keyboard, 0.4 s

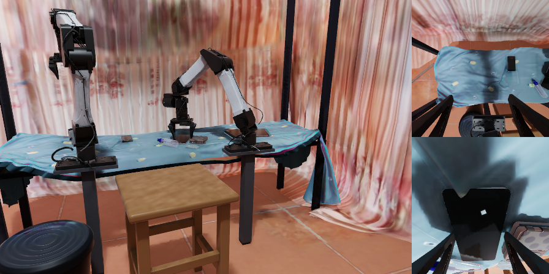R -115 352 1398, 2 100 -2, 99 -2 -17, 84. L -562 51 1233, -17 87 45, 94 2 33, 95. Camera 367, 0 25 97, 100 0 0

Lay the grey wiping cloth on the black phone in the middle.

R> d7 r42 s19 q13 x1
